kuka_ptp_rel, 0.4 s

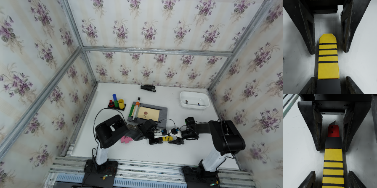R joints 7 102 35 -21 -57 -86, 211 -132 19, -9 84 -54, 99 10 0, 50. L joints -52 110 45 19 27 25, 204 -70 14, 3 -76 -65, -100 -5 1, 48. Camera -127 58 889, 65 4 -76, 7 -100 1

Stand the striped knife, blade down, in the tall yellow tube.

R: PTP_REL {A1 -3.23, A2 -2.97, A3 2.34, A4 -10.04, A5 0.00, A6 -5.59}
R: GRIP(50.5)
L: PTP_REL {A1 0.57, A2 -4.82, A3 0.21, A4 -5.43, A5 0.49, A6 0.50}
L: GRIP(48.5)
